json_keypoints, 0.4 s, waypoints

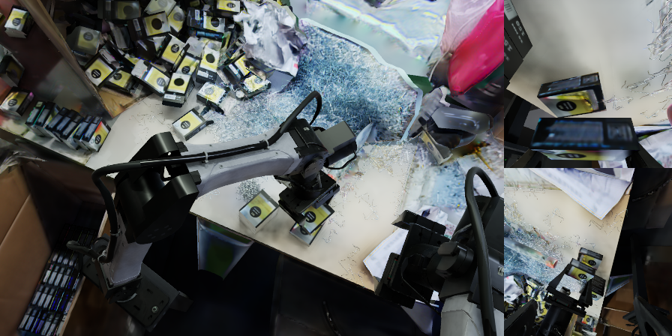R 319 -163 201, 21 31 -93, -94 -21 -28, 91. L 350 -15 71, -5 -35 -94, 97 -25 4, 67. Camera 89 -42 800, 34 24 -91, 58 -81 0
{"right": {"points": [294.2, -199.5, 312.8, 371.0, -151.2, 216.6, 266.7, -174.3, 185.9]}, "left": {"points": [356.0, 26.3, 183.3, 392.2, -26.4, 72.8, 307.8, -4.4, 69.1]}}

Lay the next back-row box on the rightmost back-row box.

{"right": {"points": [294.2, -199.1, 312.8, 371.5, -151.3, 216.6, 266.5, -174.2, 185.7]}, "left": {"points": [351.9, 26.1, 158.6, 380.2, -30.2, 48.3, 299.4, -9.1, 48.4]}}
